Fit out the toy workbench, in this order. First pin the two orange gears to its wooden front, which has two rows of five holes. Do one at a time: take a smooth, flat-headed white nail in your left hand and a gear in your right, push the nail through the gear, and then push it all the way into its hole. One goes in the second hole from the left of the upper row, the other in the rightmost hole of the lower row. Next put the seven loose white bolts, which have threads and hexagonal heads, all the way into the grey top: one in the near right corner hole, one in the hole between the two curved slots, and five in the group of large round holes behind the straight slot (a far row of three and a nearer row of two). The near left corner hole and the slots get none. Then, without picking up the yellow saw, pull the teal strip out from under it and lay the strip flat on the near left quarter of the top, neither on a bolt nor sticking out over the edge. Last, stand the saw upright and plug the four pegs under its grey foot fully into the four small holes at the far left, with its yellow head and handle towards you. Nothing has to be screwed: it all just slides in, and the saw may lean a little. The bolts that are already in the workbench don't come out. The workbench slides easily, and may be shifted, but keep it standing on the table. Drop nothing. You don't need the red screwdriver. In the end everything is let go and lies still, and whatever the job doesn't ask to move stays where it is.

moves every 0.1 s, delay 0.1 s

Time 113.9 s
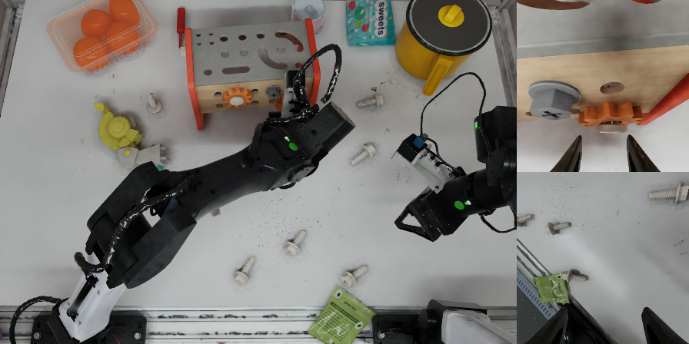C570 R566687291461592501574531560069 L516703343496572569600507498043

R486504511517496481485 L443474427456516514500
R476506521530499478460 L434485427452514513500
R475505533540506480460 L429494429450510512500
R473506546547517490460 L433498429452506508500
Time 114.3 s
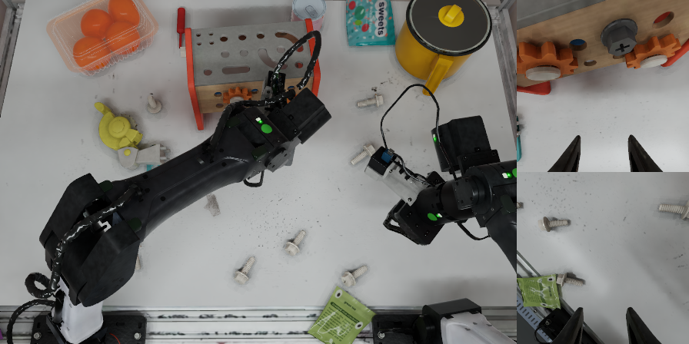C570 R557691290477596515568506573019 L498696329492592538597515483043

R469502557551525500480 L439495430455503504500
R468497562550530511500 L445491433461500500500
R466488564548531520500 L447490435464497498500
R467480562544531526500 L452491440467495497500
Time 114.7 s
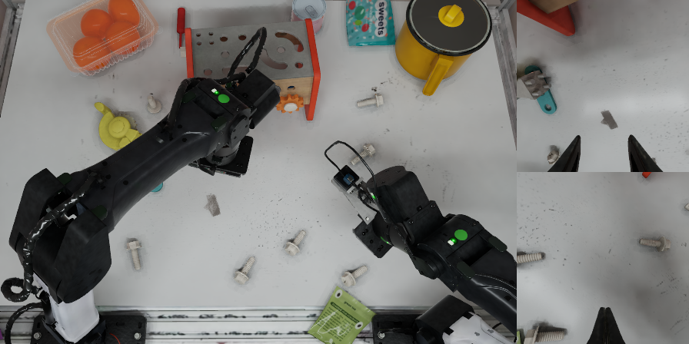C570 R548700299485585551576477561000 L479697316487599502597513481043

R467474558540529529500 L456491445471493496500
R469472553535527530500 L462492448474491495500
R470471548532525531500 L465492450477490494500
R472470544529522530500 L469491454480490493500
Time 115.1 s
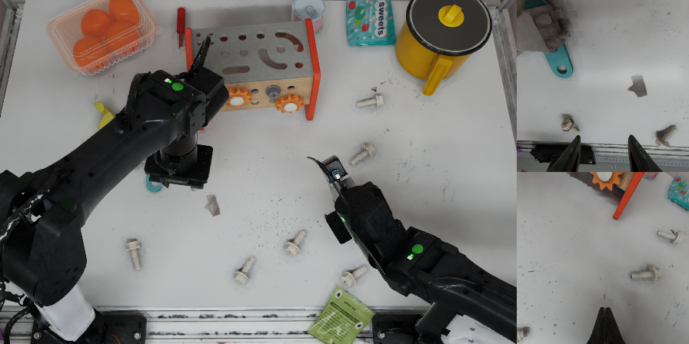C570 R539703311486565574590477538000 L465697306491597478599507489043

R474470540527520530500 L471491457483489493500
R475470538524519528500 L474491460486489494500
R476471536522518527500 L476492461488489495500
R476473535519515523500 L478493463491490496500
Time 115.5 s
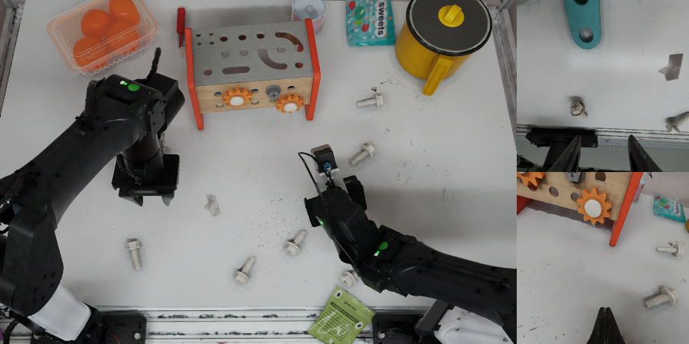C570 R532705319488551585597487522000 L454698300499594467600502502043

R474470537517512520500 L479494465493490496500
R473468539515510517500 L481496468495490497500
R475472537512508514500 L484498472496490497500
R481477534510508511500 L488501476497491497500
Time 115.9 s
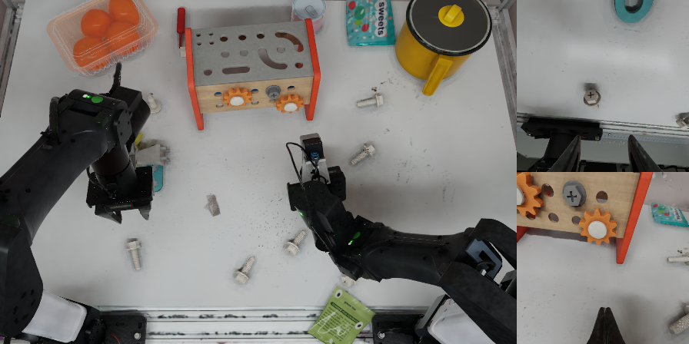C570 R524704328489544589599495515000 L445699293503593464599502514043

R488482532508508509500 L490503479497492497500
R493484531508507508500 L495506483498494497500
R498485531507507507500 L499508485498496497500
R499484530507506507500 L503509488498498497500
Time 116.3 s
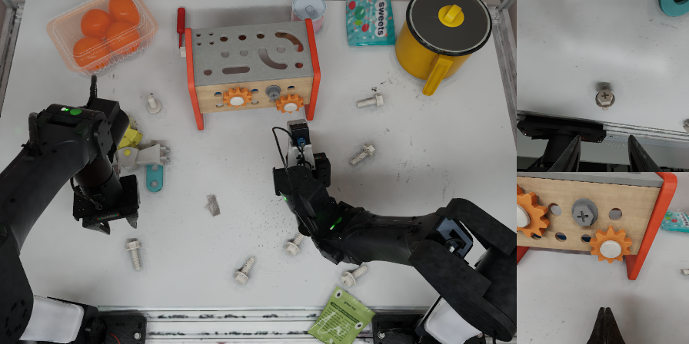C570 R520705334490542590599496512000 L441702290506593463598502521043

R498484528507504506500 L505509489498499497500
R496484526507503506500 L505504490498499497500
R497485524506502505500 L505501490497499497500
R497484519506502505500 L505498489497499497500
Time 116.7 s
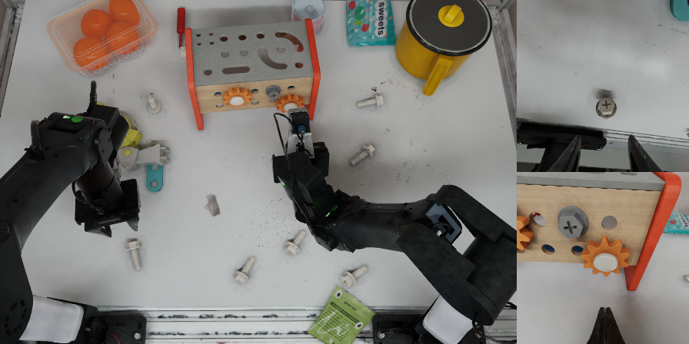C570 R520705340492542591599498510000 L441705291506594465598501521043

R497483515506502505500 L505497488496499497500
R498484512506502504500 L505496487495500497500
R498485511506502504500 L505496486495500497500
R499485511506502504500 L505496486495500498500
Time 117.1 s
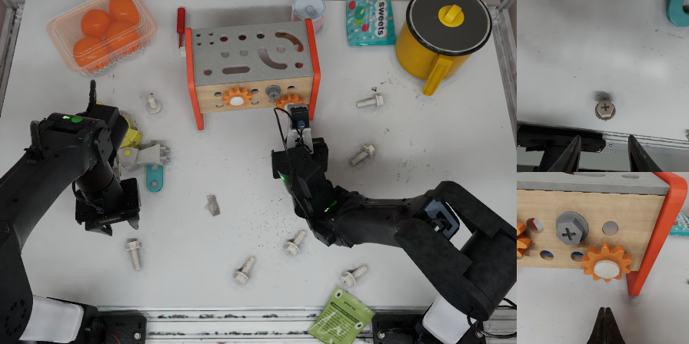C570 R520705341491541591599498510000 L441706291507594466598501521043

R499485511506502504500 L505496486495499498500
R499484511506502504500 L505496486495499498500
R499484511506502504500 L505496486495499498500
R500484511506503504500 L505496486495499498500
R500484511507503504500 L505496486495499498500
R500484511507503504500 L504496487495500498500
R500484511506503504500 L503496489496500499500
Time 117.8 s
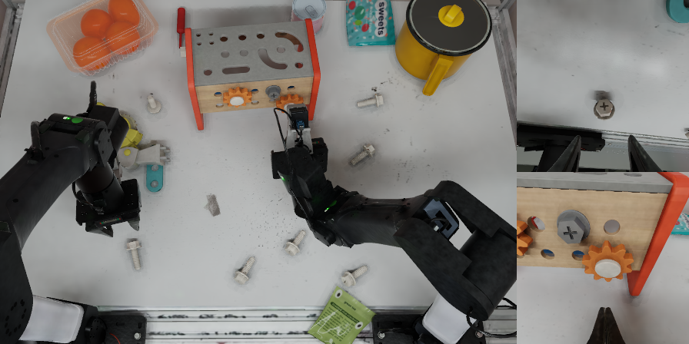C570 R520705341491541591599498511000 L442706290508593464598500522043

R500484511506503504500 L501496492
R500484511506503504500 L501496493
R500484511506503504500 L501497494
R500484511506503504500 L501497494
R500484511506503504500 L501497495
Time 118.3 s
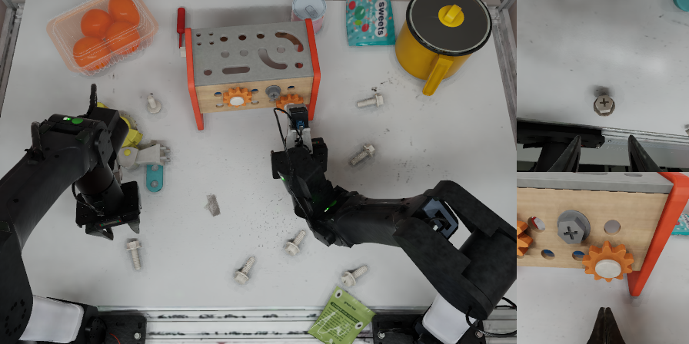C570 R520705341491541591599499511000 L442705289508592463598500522043

R500485510506503504500 L501497495
R501489506504502502500 L501496495
R502494503503501501500 L501496495
R502497502 L501496495
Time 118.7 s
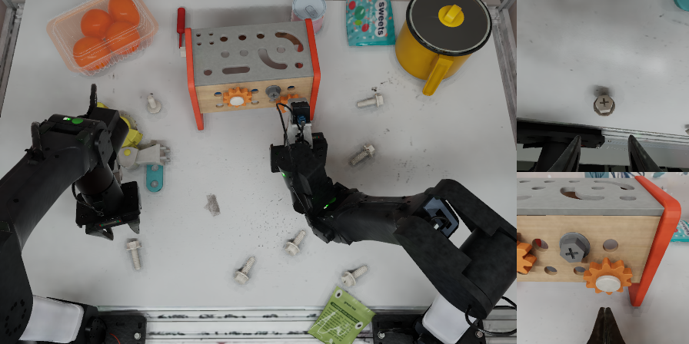C570 R519702343491537592600501510000 L442705289508592463598500522043

R502498501 L501497495
R502499501 L501497495
R502500500 L501497496
R502501500 L500497496
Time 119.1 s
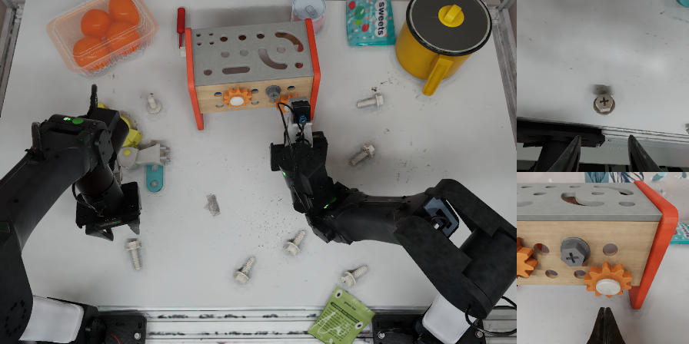C570 R519701344490536593600502509000 L442705289508592462598500522043

R502501500 L500497496
R502501500 L500497497
R502501500 L501498497
R502501500 L500498497
R502501500 L500498497
R502501500 L500498497
R502501500 L500498497
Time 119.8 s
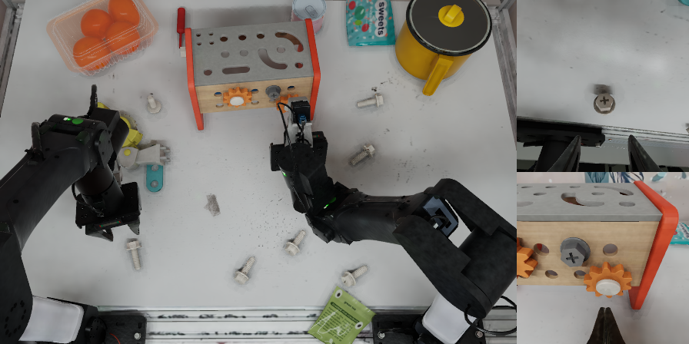C570 R519701344491536593600502509000 L442705288508592462598500522043

R502501499 L500498497
R502501499 L501498497
R501501499 L501498498
R501501499
R501501499
R501501499
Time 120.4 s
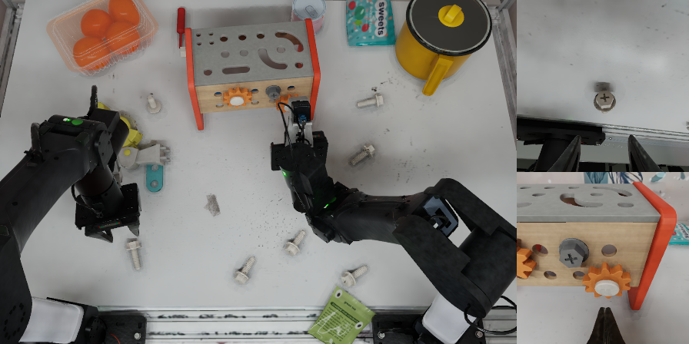C570 R519701344491536593600502509000 L442705288508592462598500521043

R501501499
R502501504 L501512499
R502501509 L501524499500499500500
R502501514500501500500 L501533500
R498500517 L502537505
R494498516 L502534509
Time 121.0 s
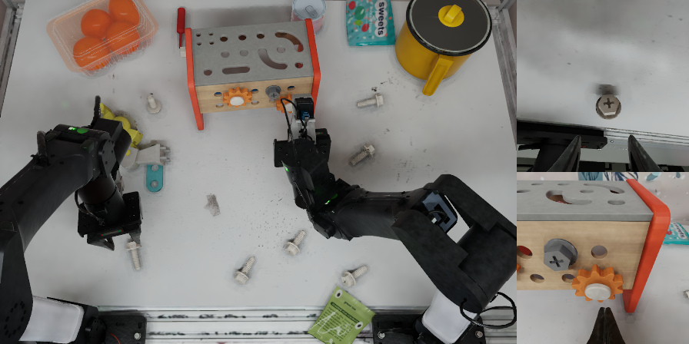C570 R522702347494536593600500506000 L442711284508591459598501522043

R493498513 L503529511503499499500
R493499508 L502519511504499499500
R493499505500497501500 L502513510503499499500
R493498503500497502500 L501509507
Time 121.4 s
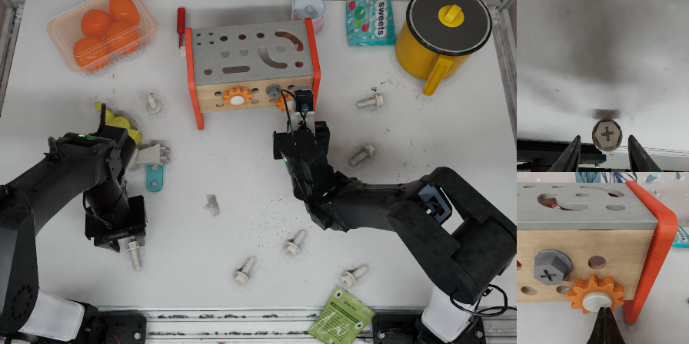C570 R522702350495536593600500506000 L442717286509591461598500522043

R493497503500497502500 L501507506
R493497503500498502500 L500507505
R494497503 L500506504
R494497503 L500506504
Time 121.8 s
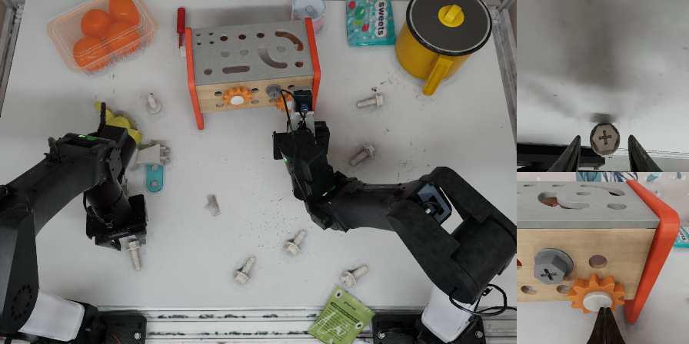C570 R522702350494536593600500506000 L442717286509592461597500522043

R494497503 L500506503
R494497503500498502500 L500506503
R493497503500498502500 L500506504
R494498503 L500506504
R496498502 L500506504
R497500500 L500506504
R498500500 L500506504
